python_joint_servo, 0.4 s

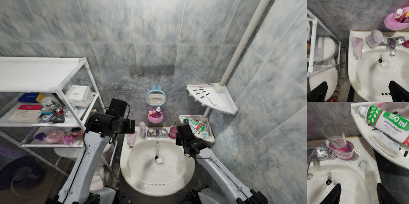R joints 22 65 50 -39 21 21, 299 -178 175, 64 -14 -75, -14 -99 6, 56. L joints -16 76 99 -83 -8 -14, 277 174 321, 51 0 -86, 0 -100 0, 95. Camera -79 28 867, 71 -2 -71, -1 -100 2
right.servo_j([0.375, 1.137, 0.879, -0.685, 0.371, 0.371])
right.gripper.move(0.056)
left.servo_j([-0.276, 1.334, 1.721, -1.446, -0.136, -0.244])
left.gripper.move(0.095)

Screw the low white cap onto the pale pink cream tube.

right.servo_j([0.429, 1.150, 0.606, -0.278, 0.546, 0.489])
right.gripper.move(0.055)
